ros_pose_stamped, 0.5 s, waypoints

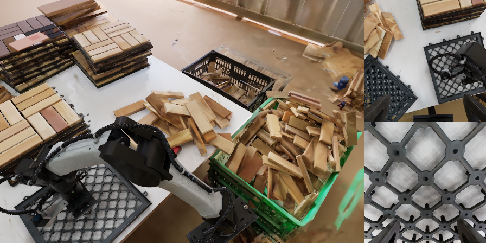R 286 93 19, -1 0 -100, 97 23 -1, 74. L 275 266 303, 45 -3 -89, -2 -100 2, 94. Camera -124 -1 727, 55 -37 -74, -55 -83 0
right_pose: {position: {x: 0.2859, y: 0.0928, z: 0.0186}, orientation: {x: -0.622, y: -0.783, z: 0.004, w: 0.001}}
right_gripper: {position: 0.0740}
left_pose: {position: {x: 0.2746, y: 0.2656, z: 0.3034}, orientation: {x: 0.973, y: -0.006, z: 0.230, w: 0.014}}
left_gripper: {position: 0.0940}

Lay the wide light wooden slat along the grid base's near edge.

right_pose: {position: {x: 0.3105, y: 0.0367, z: 0.0898}, orientation: {x: -0.779, y: -0.625, z: -0.041, w: 0.020}}
